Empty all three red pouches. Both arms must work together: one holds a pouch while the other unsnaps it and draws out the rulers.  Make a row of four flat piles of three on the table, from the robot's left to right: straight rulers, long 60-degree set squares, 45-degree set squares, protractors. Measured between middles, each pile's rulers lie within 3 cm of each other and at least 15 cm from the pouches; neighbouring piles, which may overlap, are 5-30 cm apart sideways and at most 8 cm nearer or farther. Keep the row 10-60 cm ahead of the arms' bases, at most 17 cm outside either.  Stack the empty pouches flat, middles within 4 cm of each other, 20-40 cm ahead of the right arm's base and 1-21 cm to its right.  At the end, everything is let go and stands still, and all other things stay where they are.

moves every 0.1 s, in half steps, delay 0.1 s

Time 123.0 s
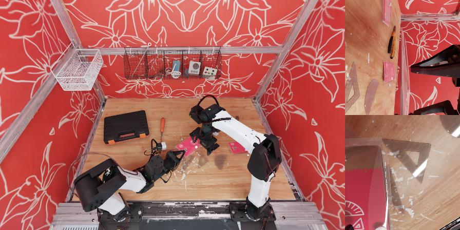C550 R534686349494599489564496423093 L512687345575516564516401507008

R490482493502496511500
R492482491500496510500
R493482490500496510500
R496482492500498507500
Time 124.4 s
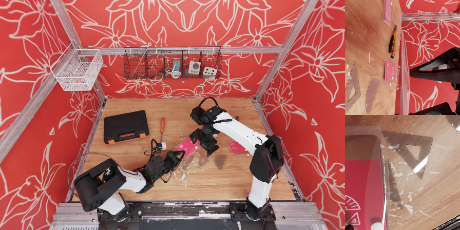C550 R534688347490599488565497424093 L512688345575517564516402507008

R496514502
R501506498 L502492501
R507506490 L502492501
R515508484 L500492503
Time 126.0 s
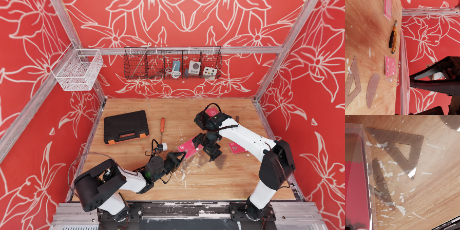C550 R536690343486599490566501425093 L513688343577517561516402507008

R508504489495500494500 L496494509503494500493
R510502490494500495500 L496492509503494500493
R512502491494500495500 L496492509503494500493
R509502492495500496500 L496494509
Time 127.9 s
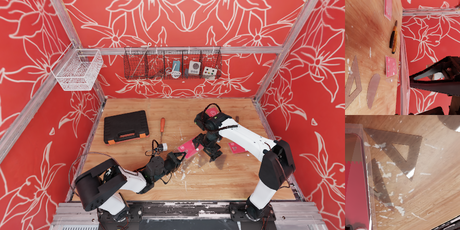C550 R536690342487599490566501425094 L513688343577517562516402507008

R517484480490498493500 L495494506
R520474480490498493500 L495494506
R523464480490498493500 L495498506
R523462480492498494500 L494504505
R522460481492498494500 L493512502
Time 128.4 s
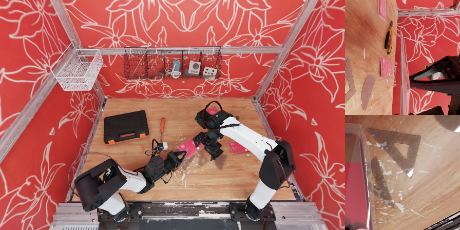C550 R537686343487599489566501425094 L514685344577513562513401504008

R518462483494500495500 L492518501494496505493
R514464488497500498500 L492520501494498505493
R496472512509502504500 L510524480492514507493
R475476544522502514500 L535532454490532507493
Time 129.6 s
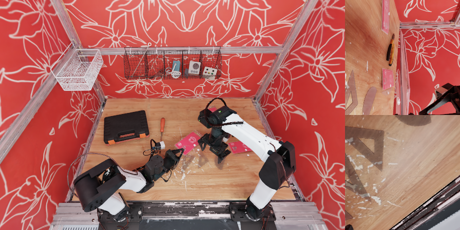C550 R543681336494598479566488426094 L511687346572516567515401507008

R476498535519500512500 L507502490500508500493
R481498528514500511500 L502498497
R486500519510500507500
R492500511505500504500 L498494503
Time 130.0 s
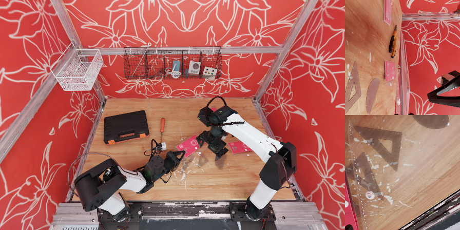C550 R540680340490599486566497425094 L512688345575517564516402507008

R495502506 L499494502
L499496502
L498496503
L498496503
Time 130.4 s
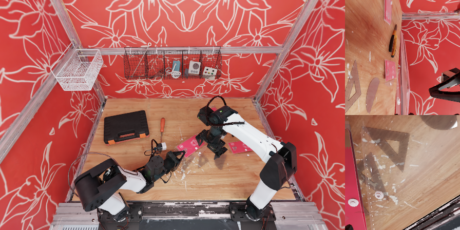C550 R540680341489599488566498425094 L512688345575517564516402507008

L500496503
hold
R500502497
R500502497
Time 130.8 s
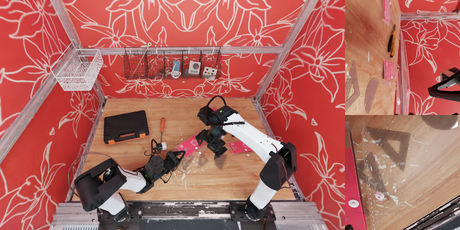C550 R540680341489599488566499425094 L512687345575516564515401507008

R501504496
R501504496
R502504497
R502504497
R484498521513504510460 L499498502500498500508
R468492543530508520460
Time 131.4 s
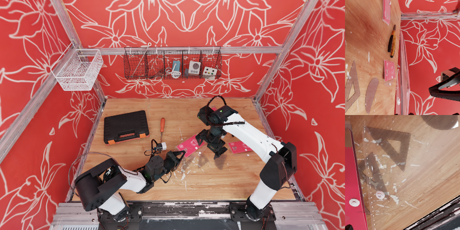C550 R539680342488599488566499425075 L512687345575516564515401507008

R454470558554510535460 L501498498500502500500
R447448560570512547464 L504496495502504501500
R446420559585512557473 L501492498504508501500
R439404562593512563490 L497486500507510500500
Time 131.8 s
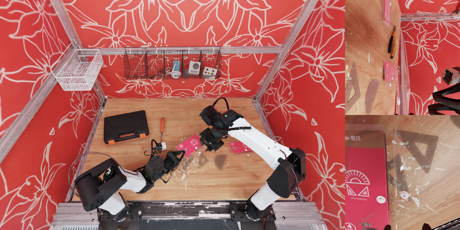C550 R535676346472595514560528425020 L512687345575516564516401506009

R442402561596512565500 L488478509511510498500
R443398562598512569500 L478468519514508498500
R452398554598512569500 L473460522516506495500
R456392545598512569500 L473456520518508496500
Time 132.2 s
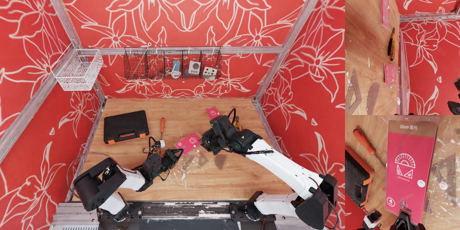C550 R530669350451571550544570444019 L509685349575514564517401501009

R466410532588510563500 L474456518518510496500
R473428522576508555500 L472456517518510496500
R480446517558506543500 L474456518518510496500
R483454512543504532500 L475454516521512496500
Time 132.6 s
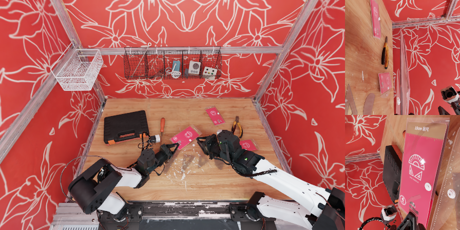C550 R528669351441543568528590467019 L503681354575509565516401495009

R486446512532502527500 L474454521521510496500
R490446507526502522500 L472450524521508496500
R492452507520502517500 L479452522516506495500
R495462504515500514500 L484456521515504494500
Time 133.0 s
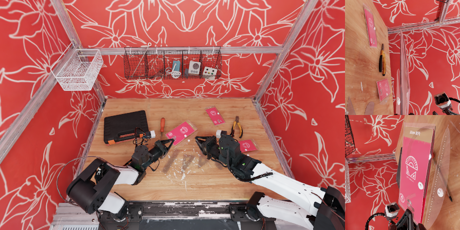C550 R526666352439533572521594475019 L497678359575505566516402489009

R497468500513500512500 L496462509514506495500
R497470500513500510500 L500468503511506496500
R497472500511500508500 L504474501508506496500
R497476500510500507500 L504476501507504498500
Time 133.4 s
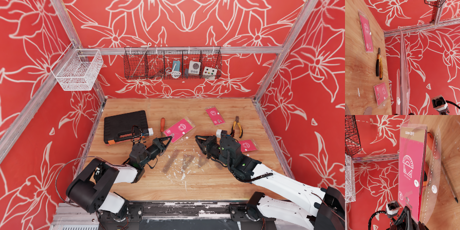C550 R526664352439529573519596478019 L496677360575502566515402487009

R497484500506500505500 L503476502507504498500
R498494499 L503476502507504498500
L502480501505504496500
L500486500
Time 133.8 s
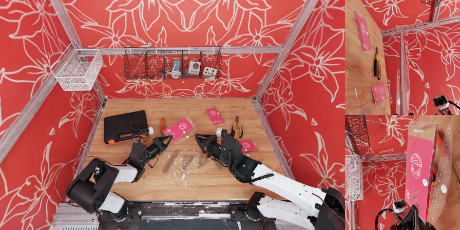C550 R526662352438525574516597481019 L496675360576501565514402485009

L500492497
L500492500
L500494500
hold
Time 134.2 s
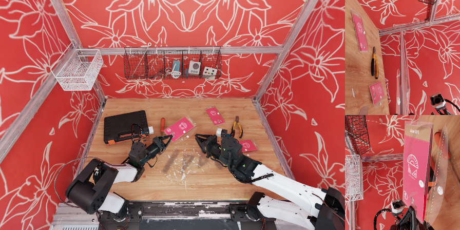C550 R526662352438525574516597480019 L496674360577499564513402483009

hold
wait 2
R490472513516498512500
R481444526531496526500
R474478551530498523500
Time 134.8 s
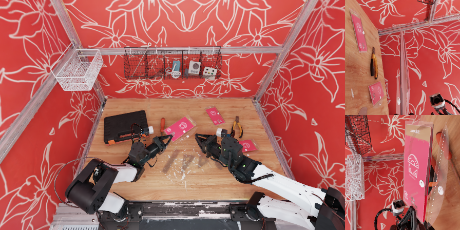C550 R525660353437520575513598485019 L496673360577499564513402483009

R473522570524500515500
R481548566512502507500
R484542551509502504500
R488496529513500510500
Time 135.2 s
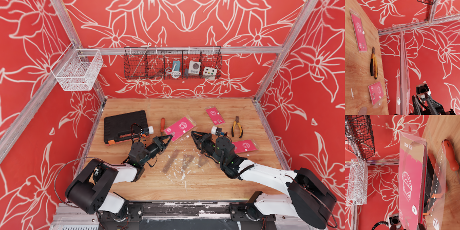C550 R522670362439517577511599488019 L496673360577499564513402484009

R492470517516498512500
R497476510513498510500
R497492510510498507500
R496518512
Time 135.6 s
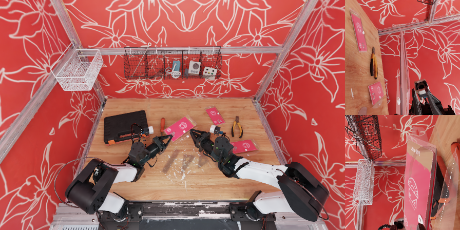C550 R521667364438508578506600494019 L496673360577499564513402484009

R496538512500498500500
R494538511497498498500 L500506500502500504500
R493528512 L501510498504500508500
R494514511 L501504498512500514500
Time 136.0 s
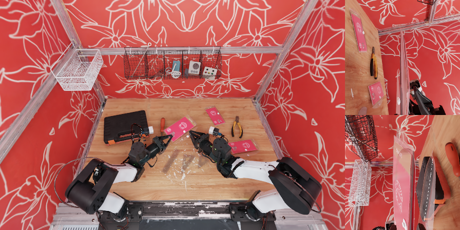C550 R520673365438511578508599492019 L496673360577499564513402483009

R496508509 L500500500518500519500
R498504506 L501496498523500522500
R498502506 L501496498525500524500
R500504507 L504498498524500525500
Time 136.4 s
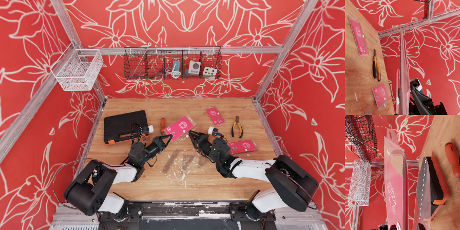C550 R520673365438510578507600493019 L496672360577498564520406474009

R498506506 L505498496524498525500
R499506504 L506496495522500524500
R498504503 L509494492520502520500
L508496496515500514500
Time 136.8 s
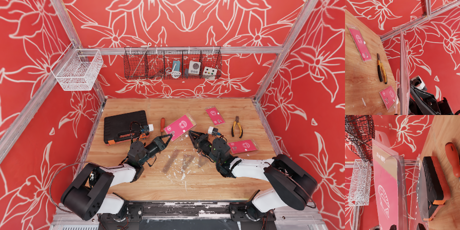C550 R520673365437509577507600493019 L496670359577499564529411464009

L508500496508500509500
L507500498505502506500
L507500498
L507500498
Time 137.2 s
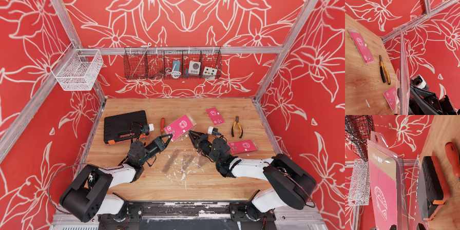C550 R520674366437510577507600493019 L496670359577499564531413461009

L508500496
L505500496
L505500496
L504500498
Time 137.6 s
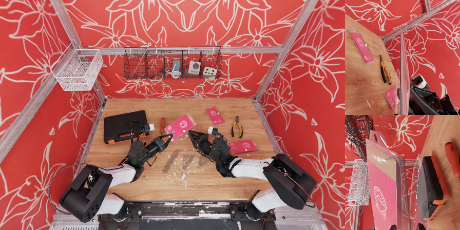C550 R520674366437510577507600493019 L497670359577499564532414460009

hold
hold
hold
hold
